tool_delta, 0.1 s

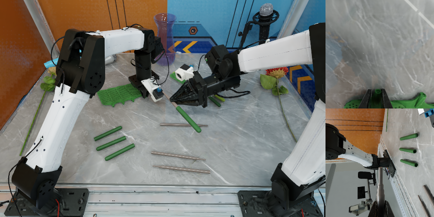R 35 386 396, -93 22 -29, 20 97 11, 9. L -73 527 571, -2 100 -4, -82 -4 -57, 12. Camera 541, 0 73 68, 100 0 0

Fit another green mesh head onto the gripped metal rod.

R500500500500500500491 L506492501503500501491
